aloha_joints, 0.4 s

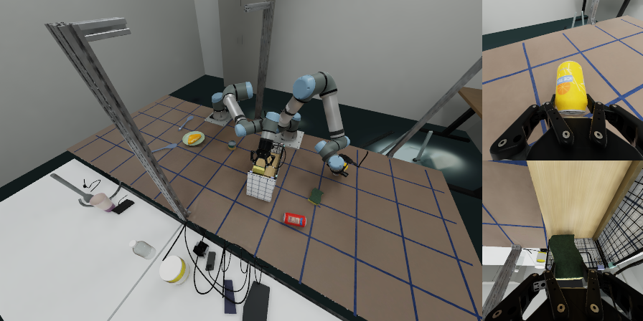R joints 137 -33 39 -134 -118 -151, 663 338 254, 70 10 -71, -13 99 1, 56. L joints -38 -114 -115 -52 130 -108, 265 802 63, -64 28 -72, 41 91 0, 67. Camera 1221 500 955, -60 -30 -74, -45 89 1
[-0.668, -1.996, -2.000, -0.905, 2.260, -1.880, 0.76, 2.383, -0.579, 0.678, -2.339, -2.054, -2.630, 0.64]

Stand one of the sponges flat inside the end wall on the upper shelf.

[-0.668, -1.996, -2.000, -0.905, 2.260, -1.880, 0.30, 2.378, -0.562, 0.653, -2.325, -2.043, -2.627, 0.19]
